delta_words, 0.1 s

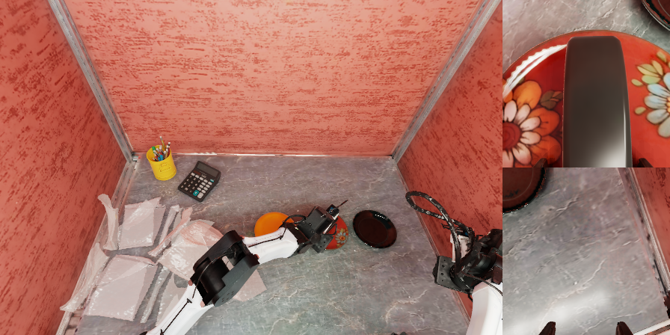R 505 689 239, 21 91 35, 93 -8 -35, 40. L 253 850 435, 52 72 46, 66 0 -75, 56. Camera 870, 1 76 65, 100 -2 0

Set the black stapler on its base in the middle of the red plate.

R right 0 open 1 L left 3 up 33 near 3 tipaway 1 tipright 2 open 1
